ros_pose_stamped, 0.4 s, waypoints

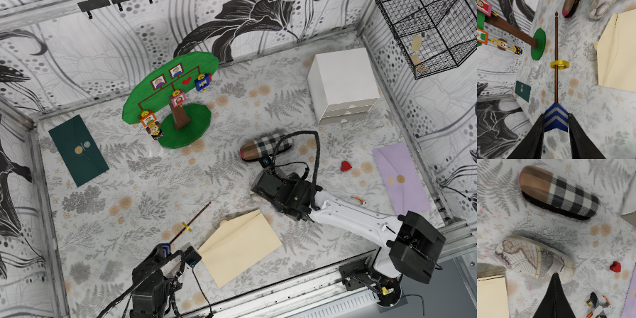R 292 -123 83, 41 -15 -90, 22 -94 26, 0. L 205 232 191, 67 -19 -71, -72 -38 -58, 31. Camera 116 69 1112, 27 -9 -96, -31 -95 0
right_pose: {position: {x: 0.2916, y: -0.1228, z: 0.0832}, orientation: {x: 0.965, y: 0.134, z: 0.198, w: 0.105}}
right_gripper: {position: 0.0000}
left_pose: {position: {x: 0.2053, y: 0.2317, z: 0.1905}, orientation: {x: -0.751, y: 0.540, z: -0.357, w: 0.128}}
left_gripper: {position: 0.0313}

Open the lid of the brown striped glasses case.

right_pose: {position: {x: 0.3065, y: -0.1368, z: 0.0990}, orientation: {x: 0.905, y: 0.316, z: 0.236, w: 0.159}}
left_pose: {position: {x: 0.2053, y: 0.2315, z: 0.1907}, orientation: {x: -0.751, y: 0.540, z: -0.357, w: 0.127}}
left_gripper: {position: 0.0000}
